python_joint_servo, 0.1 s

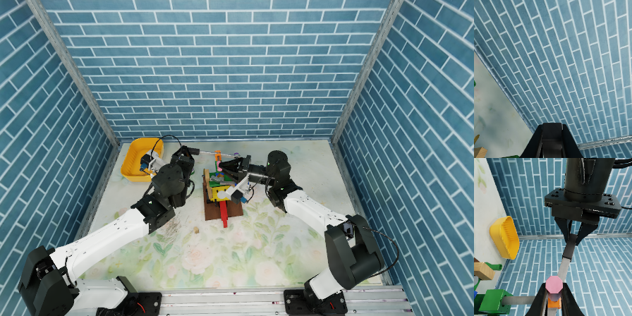R joints 25 88 56 32 -50 -90, 342 -6 306, 26 96 0, 0 0 100, 14. L joints -42 76 58 14 -43 -72, 378 118 347, 100 1 -5, 5 -35 93, 18. Camera -126 -45 914, 64 -1 -77, -2 -100 0
right.servo_j([0.440, 1.539, 0.980, 0.567, -0.867, -1.574])
right.gripper.move(0.014)
left.servo_j([-0.732, 1.330, 1.017, 0.247, -0.745, -1.250])
left.gripper.move(0.018)

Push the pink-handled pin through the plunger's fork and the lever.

right.servo_j([0.439, 1.545, 0.987, 0.564, -0.863, -1.576])
right.gripper.move(0.000)
left.gripper.move(0.000)
